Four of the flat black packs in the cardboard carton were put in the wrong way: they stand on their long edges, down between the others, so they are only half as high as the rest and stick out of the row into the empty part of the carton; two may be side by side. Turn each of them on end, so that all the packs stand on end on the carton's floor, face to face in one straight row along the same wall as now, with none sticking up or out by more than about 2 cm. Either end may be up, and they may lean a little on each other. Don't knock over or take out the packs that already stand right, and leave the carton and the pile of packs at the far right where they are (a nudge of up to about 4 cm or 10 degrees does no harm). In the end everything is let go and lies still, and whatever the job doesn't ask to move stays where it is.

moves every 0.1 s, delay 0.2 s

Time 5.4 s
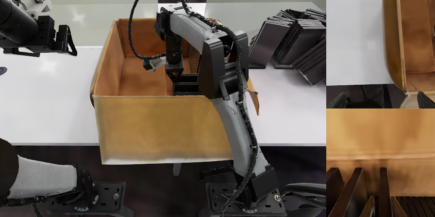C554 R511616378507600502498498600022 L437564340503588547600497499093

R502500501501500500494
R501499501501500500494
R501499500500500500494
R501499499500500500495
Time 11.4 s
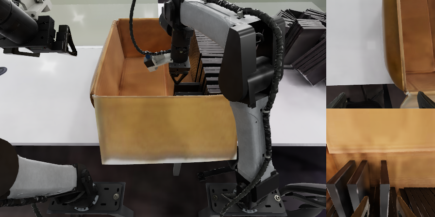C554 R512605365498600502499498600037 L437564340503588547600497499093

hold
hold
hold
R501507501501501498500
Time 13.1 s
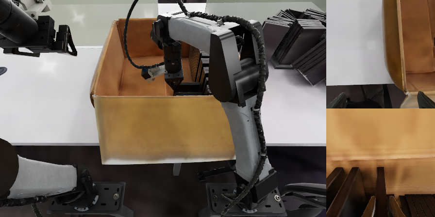C554 R511616366511599503498497600019 L437564340503588547600497499093

R501499500500500500494
R501499500500500500495
R501499500500500500495
R499494499500499504507
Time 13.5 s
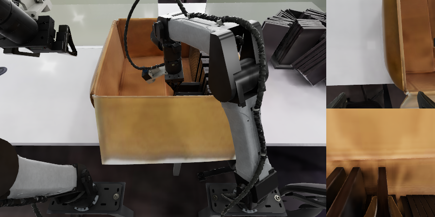C554 R511617366511599503499497600015 L437564340503588547600497499093

R497490499499499508500
R495481498499499514500
R491472497498498520500
R490464498499499525500
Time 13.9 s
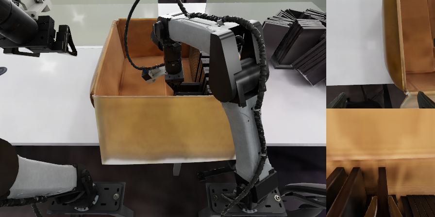C554 R511617365510599503498498600015 L437564340503588547600497499093

R488460497499499527500
R489459496500498527500
R490460496500497526500
R493460496500497525500
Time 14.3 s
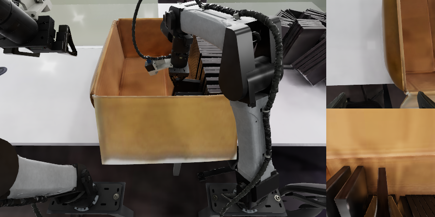C554 R512610366493600501500499600015 L437564340503588547600497499093

R494460497500497525500
R496459496501497525500
R497457496501497525500
R499455495502497525500
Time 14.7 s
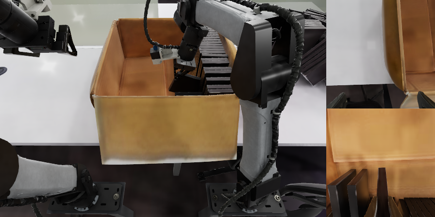C554 R513603366473596500501500600015 L437564340503588547600497499093

R502455495501497525500
R504455495502497524500
R505454494502497524500
R511456493503497523500
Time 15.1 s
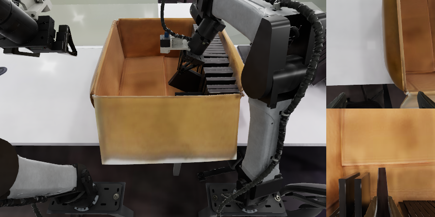C554 R518596366454589499501501600015 L437564340503588547600497499093

R517457493503497521500
R524461494503497518500
R527465494503498515500
R535476496504498505500
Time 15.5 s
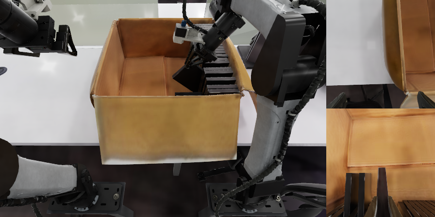C554 R524591366441581499501502600015 L437564340503588547600497499093

R544488499504499496500
R551498500505500487500
R556507501504501481500
R554513500503501479500
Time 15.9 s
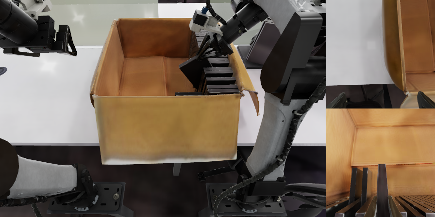C554 R533583366434575502501498600015 L437564340503588547600497499093

R549512500502500479500
R541512500501499481500
R535512501500499483500
R527514501499498486500
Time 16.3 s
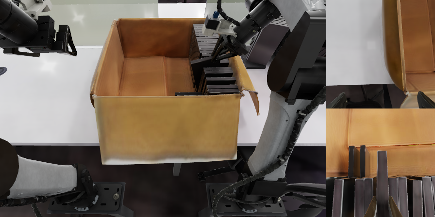C554 R546585366447585505502496600015 L437564340503588547600497499093

R522515501498499489500
R519512502498499491514
R516509502499500493508
R504494501502501496509
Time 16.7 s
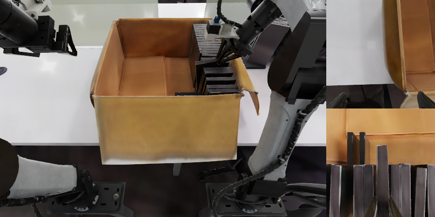C554 R549587366454589504501496600017 L437564340503588547600497499093

R490478499505502498500
R471474490503501496500
R453470481502500493500
R442472474501500492500
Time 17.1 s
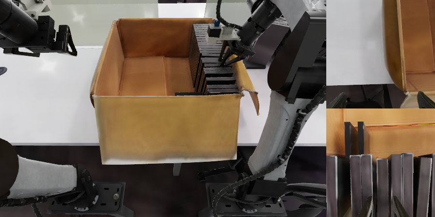C554 R550588366459591503501497600027 L437564340503588547600497499093

R441478470499501491500
R447498474498504489500
R451515480499506486500
R458532488500506484500
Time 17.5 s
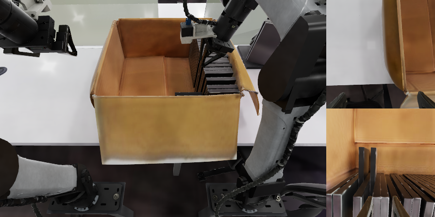C554 R530582358467594502495497600027 L437564340503588547600497499093

R463539496503507484500
R478540505506507485500
R490541510506507486500
R497533513506506489500
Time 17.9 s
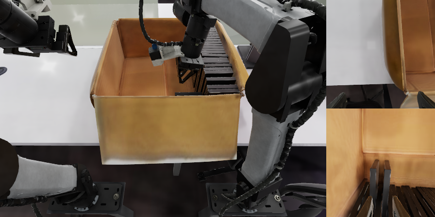C554 R514593351484599497494502600027 L437564340503588547600497499093

R499527513505504491500
R498516511504503495500
R498509508502502497500
R498504505
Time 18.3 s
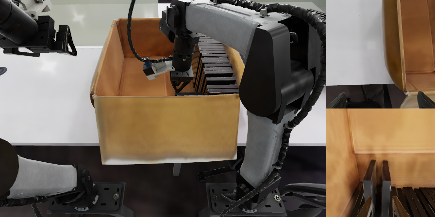C554 R512602351496600501497499600027 L437564340503588547600497499093

R498503503
R497502503
R497502502
R497501502
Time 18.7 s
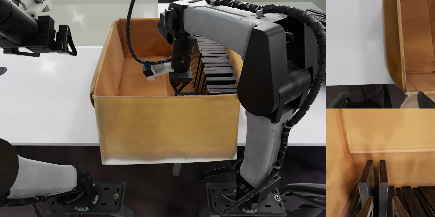C554 R512603352498600503499497600027 L437564340503588547600497499093

R497499502
R498497503
R498497502
R499498501
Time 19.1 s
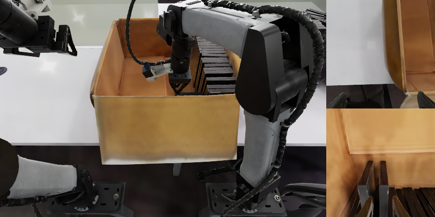C554 R512604352498600502499498600027 L437564340503588547600497499093

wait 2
R500508501501500498500
R501516503502500495500
R502527503501501491500
R504537502500501488500
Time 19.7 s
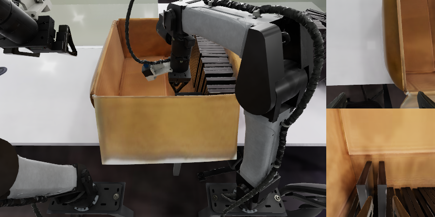C554 R512604353498600503499497600027 L437564340503588547600497499093

R504536500499501489500
R505529498499501491500
R505516498500501494495
R505508499500500496495
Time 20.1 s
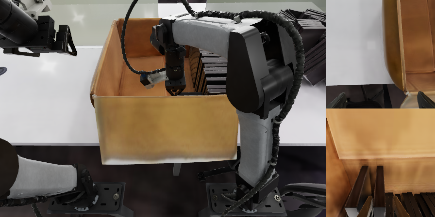C554 R510613354507600503498497600027 L437564340503588547600497499093

R505505498500500497494
R505505497499500498494
R504505497499500498494
R504505497499500498494
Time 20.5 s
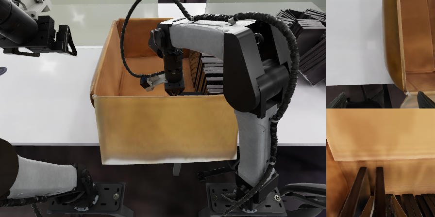C554 R510615354510599504499496600020 L437564340503588547600497499093

R504505497499500498494
R503503498499500499494
R502503498499500499495
R502503498499500499495
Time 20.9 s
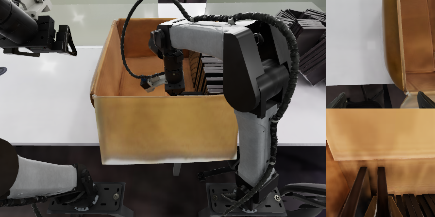C554 R511615354510599504499497600016 L437564340503588547600497499093

R500498497499500503507
R498494497498499507500
R496485497498499513500
R493477496498498518500
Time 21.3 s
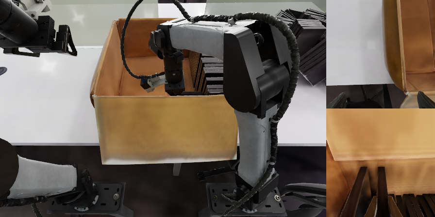C554 R511615353510599504499496600015 L437564340503588547600497499093

R492468496498498523500
R491460497499498525500
R490456498500499527500
R490455497500498527500
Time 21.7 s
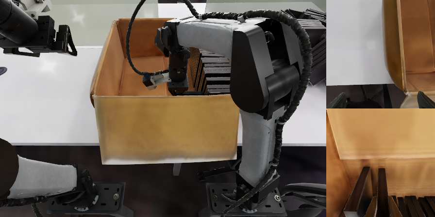C554 R512613353500600501499499600015 L437564340503588547600497499093

R490454496501497527500
R492454495501497527500
R494453495502497526500
R496453495502497526500
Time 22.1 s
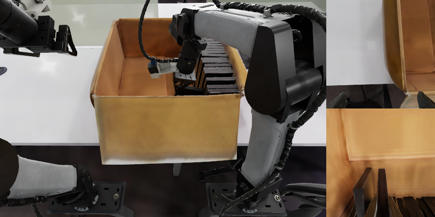C554 R513606354480598500501500600015 L437564340503588547600497499093

R499453494502497525500
R502454494502497524500
R503453493503496524500
R504451493503496524500
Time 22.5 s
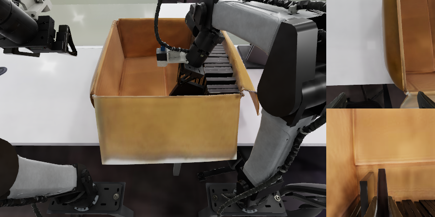C554 R516599354461592500502501600015 L437564340503588547600497499093

R508451493504496523500
R512452493504497522500
R517455493504497519500
R521459493505497516500
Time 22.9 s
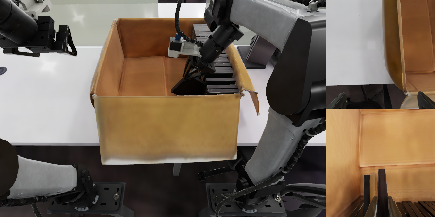C554 R521593354446584498502503600015 L437564340503588547600497499093

R528465493504497510500
R534473493504498504500
R543483495503498494500
R549494496502498487500
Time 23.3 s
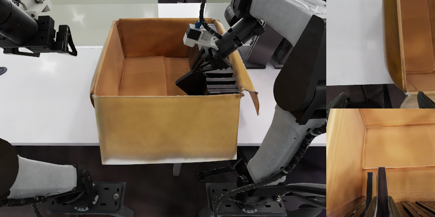C554 R528586354434575499501502600015 L437564340503588547600497499093

R552502498502498481500
R553508498501499478500
R549510498501499479500
R544510499502499480500
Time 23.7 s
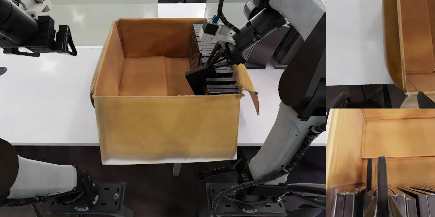C554 R539584354438579501501499600015 L437564340503588547600497499093

R535510500502499483500
R527511501502499486500
R520511500501499489500
R516510499501500491500
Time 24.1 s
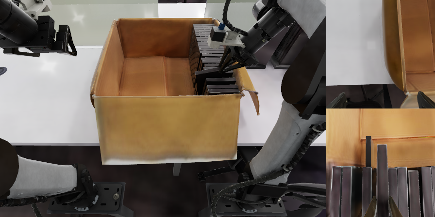C554 R548587354450587501501499600015 L437564340503588547600497499093

R514504499502500493514
R512501499502500494508
R504489499501500494516
R497478499501500493510
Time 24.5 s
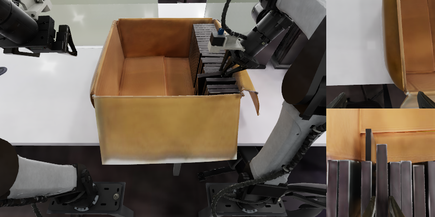C554 R549589354453588501500499600022 L437564340503588547600497499093

R478474493500500491510
R457473486498500491500
R443480478496501491500
R441480477497503490500
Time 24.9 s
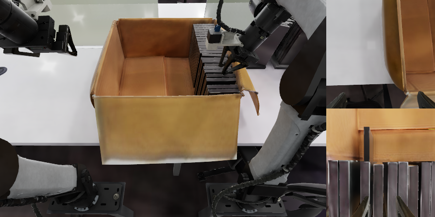C554 R546586354460592501498498600036 L437564340503588547600497499093

R447490481499506488500
R451502486499507487500
R459518492500507485500
R465532496500506484500
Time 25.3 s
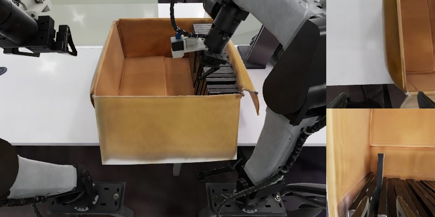C554 R522586347473596493494506600037 L437564340503588547600497499093

R479542502501506484500
R489544506502505485500
R497532509504504489500
R499520511505503492500
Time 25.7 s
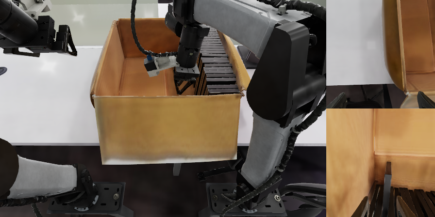C554 R513597343489599490495510599037 L437564340503588547600497499093

R498508510505502497500
R498501507504502499500
R498497504503501500500
R498495503
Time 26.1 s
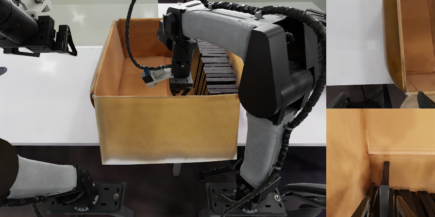C554 R512605345498600492499508600037 L437564340503588547600497499093

R497495502
R497495501
R497495501
R498495501
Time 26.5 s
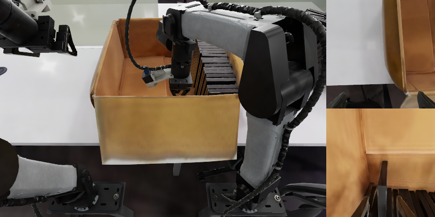C554 R512605345499600493499507600037 L437564340503588547600497499093

R498495501
R498495502
R498496501
R499496501
R500498499
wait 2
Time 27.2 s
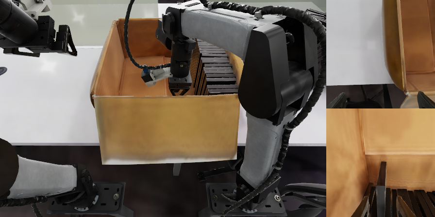C554 R512604346498600494499506600037 L437564340503588547600497499093

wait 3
R501508501502500498500
R501516503504500495500
R502528503506500492495
R504536504507500489495
R504533503506500490494
R504528503504500491494
R504519504503500494494
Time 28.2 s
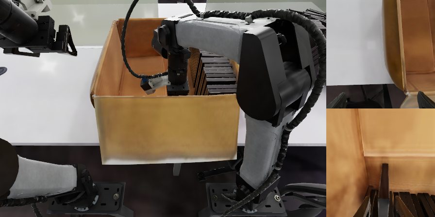C554 R511611344505600496498504600033 L437564340503588547600497499093

R504515503502500496494
R504514503501500496494
R504512502500500497494
R504511501500500497494
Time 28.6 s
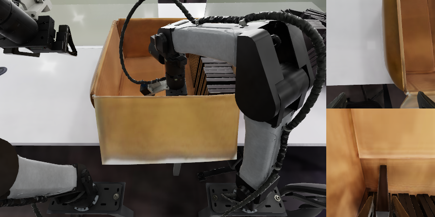C554 R511614344509600500498501600025 L437564340503588547600497499093

R504511501499500497494
R503510500499500497494
R502508500499500498494
R502504500500500499494
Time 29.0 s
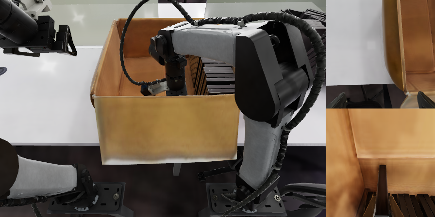C554 R512615345510600500498500600017 L437564340503588547600497499093

R502504499499500499495
R501504499499500499495
R500500498499500503507
R498495498498500507500
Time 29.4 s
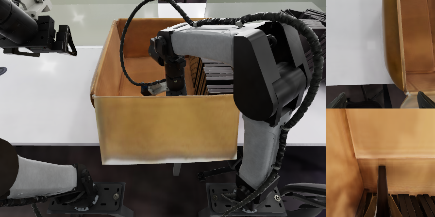C554 R512616345511599500498500600015 L437564340503588547600497499093

R496486497498499513500
R492477496497499519500
R492468496498498524500
R491459496499499527500
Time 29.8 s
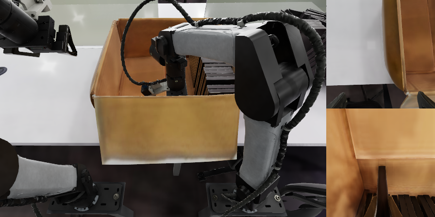C554 R512616345508600499499501600015 L437564340503588547600497499093

R490454495500499529500
R489452495501499529500
R490453494502498528500
R492453494502498527500
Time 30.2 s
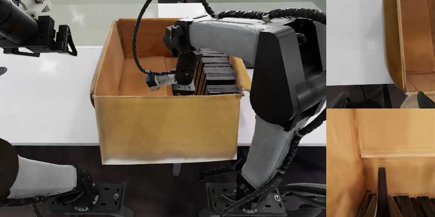C554 R514609345489599498500502600015 L437564340503588547600497499093

R495453493502498527500
R498452493503498526500
R502452492503497525500
R504452492503497525500
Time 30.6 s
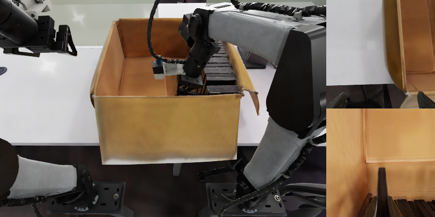C554 R515601345465594498501502600015 L437564340503588547600497499093

R506453491503497524500
R506453491504497524500
R510454491504497521500
R513456490504497519500
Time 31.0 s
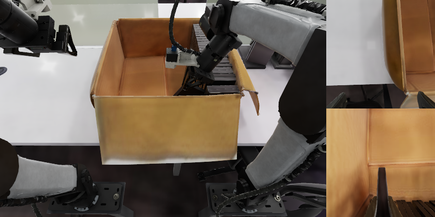C554 R520595345451587498501503600015 L437564340503588547600497499093

R518460491504497516500
R522465492504498513500
R528471492504498507500
R534477493504498502500
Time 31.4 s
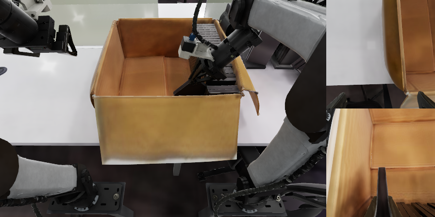C554 R526588345435576498500502600015 L437564340503588547600497499093

R543486494503498492500
R551495495502499485500
R553502496501499480500
R553506496502498478500
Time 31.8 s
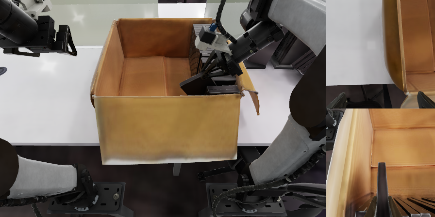C554 R534584345432573500500500600015 L437564340503588547600497499093

R547506496502498478500
R544507497502499479500
R535508498502499482500
R529509499502500484500
